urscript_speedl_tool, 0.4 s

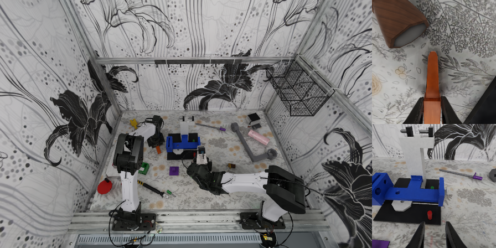R 66 754 409, -8 35 93, 100 1 8, 29. L -193 871 549, -5 99 14, 93 0 38, 21. Camera 895, 0 77 64, 100 1 0

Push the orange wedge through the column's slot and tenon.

speedl(in_tool([0.002, 0.000, -0.001, 0.00, 0.00, 0.00]), a=5) # right
rq_move(176) # right
speedl(in_tool([0.043, 0.014, -0.107, -0.04, -0.02, 0.34]), a=5) # left
rq_move(255) # left
